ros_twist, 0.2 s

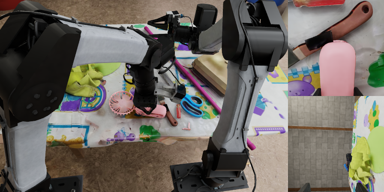R 477 -115 153, 30 95 -5, 2 -6 -100, 57. L 227 -83 39, -9 -15 -98, -97 25 5, 39. Camera -84 0 556, 56 -11 -82, -12 -99 6

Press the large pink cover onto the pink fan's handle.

right_twist: {linear: {x: 0.000, y: 0.000, z: 0.000}, angular: {x: 0.00, y: 0.00, z: 0.00}}
right_gripper: {position: 0.058}
left_twist: {linear: {x: 0.001, y: 0.006, z: -0.016}, angular: {x: 0.04, y: -0.01, z: 0.00}}
left_gripper: {position: 0.034}
